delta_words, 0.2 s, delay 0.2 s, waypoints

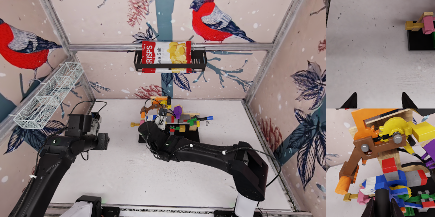R -42 579 474, -5 32 94, 95 29 -5, 21. L -287 586 379, 2 80 60, 100 0 -3, 57. Camera 802, -1 72 70, 100 2 0

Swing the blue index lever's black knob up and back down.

R right 25 up 3 near 3 tipaway 1 ccw 1 tipleft 12 close 1 L right 0 tipaway 0 open 1
